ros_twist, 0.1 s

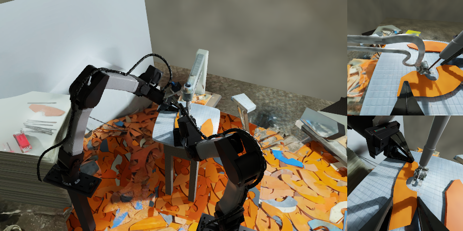R 301 -35 12, 75 45 -49, 51 -86 0, 46. L 405 11 17, 9 -88 -47, -99 -12 3, 0. Camera -572 -317 1003, 67 24 -70, 35 -94 1

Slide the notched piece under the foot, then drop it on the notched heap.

right_twist: {linear: {x: 0.005, y: -0.018, z: 0.000}, angular: {x: -0.01, y: 0.01, z: 0.03}}
right_gripper: {position: 0.000}
left_twist: {linear: {x: 0.007, y: -0.010, z: -0.003}, angular: {x: 0.00, y: 0.00, z: 0.00}}
left_gripper: {position: 0.000}
